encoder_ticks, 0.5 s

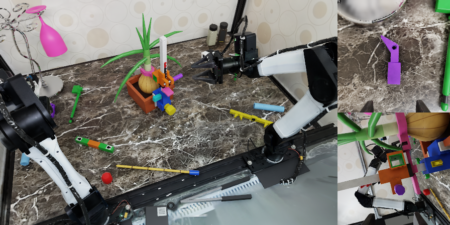R joints 3 81 38 16 -71 74, 303 -128 200, 24 96 -14, -19 -9 -98, 44. L joints 20 110 75 -29 16 29, 431 426 66, 49 -9 -87, -19 -98 0, 47. Camera -237 166 730, 59 -21 -78, -34 -94 0
2084,2965,2478,2227,1243,2885,44,2280,3296,2899,1721,2227,2378,47

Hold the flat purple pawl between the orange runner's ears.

2105,2994,2469,2278,1237,2933,44,2280,3296,2899,1721,2227,2378,46
